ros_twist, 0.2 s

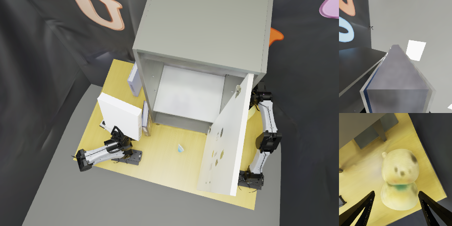R 445 -283 144, 15 27 -95, 82 -57 -3, 94. L 68 359 539, 22 3 98, -96 21 21, 31. Camera -148 83 1519, 30 6 -95, 19 -98 0

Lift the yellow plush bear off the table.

right_twist: {linear: {x: 0.020, y: -0.013, z: -0.031}, angular: {x: -0.14, y: 0.02, z: -0.02}}
right_gripper: {position: 0.094}
left_twist: {linear: {x: 0.001, y: -0.049, z: -0.007}, angular: {x: 0.14, y: 0.02, z: -0.07}}
left_gripper: {position: 0.000}
